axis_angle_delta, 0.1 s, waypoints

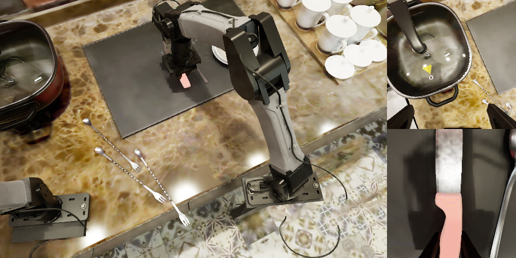R 391 -62 27, 8 3 -100, 38 -93 1, 25. L 277 355 315, 46 1 -89, -2 -100 -2, 92. Camera -107 -54 713, 40 -4 -91, -9 -100 0

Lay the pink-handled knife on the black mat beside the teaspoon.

right position: -0.4 -0.4 -1.0; rotation: 0.04 0.91 0.42 0.6; gripper: 0.0
left position: 0.0 0.0 0.0
